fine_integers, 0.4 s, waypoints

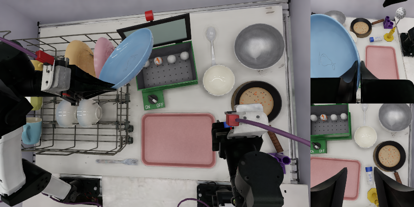R 282 -285 359, 81 7 -58, 9 -100 0, 46. L 367 -8 417, 1 -97 -25, -100 -3 8, 3. Camera 288 -206 876, 8 19 -98, 0 -98 -19
28229,-28498,35900,-27542,-1215,-14165,4609,36703,-760,41711,14470,-13196,10340,268

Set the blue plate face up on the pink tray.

28227,-28499,35895,-27551,-1227,-14156,4610,32853,-3683,39813,13073,-16104,10377,0
